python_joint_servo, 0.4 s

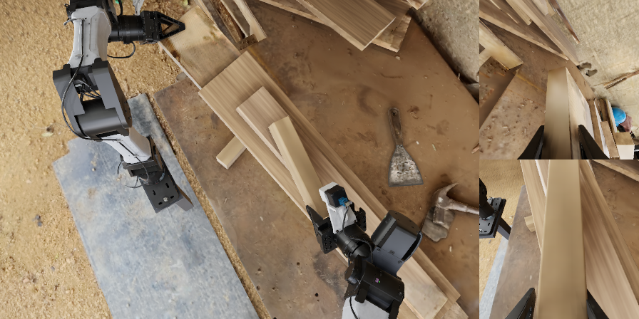R joints 31 99 85 -43 -43 -43, 304 5 222, -1 79 -61, 100 -3 -5, 45. L joints 74 91 69 -64 71 25, 235 538 229, 91 -24 -33, 15 -56 81, 34. Camera 106 5 1004, 12 22 -97, 87 -49 0
right.servo_j([0.536, 1.730, 1.489, -0.759, -0.754, -0.757])
right.gripper.move(0.045)
left.servo_j([1.283, 1.582, 1.211, -1.110, 1.234, 0.428])
left.gripper.move(0.034)

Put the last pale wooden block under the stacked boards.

right.servo_j([0.533, 1.707, 1.500, -0.749, -0.789, -0.771])
right.gripper.move(0.001)
left.servo_j([1.284, 1.585, 1.209, -1.111, 1.241, 0.406])
left.gripper.move(0.000)
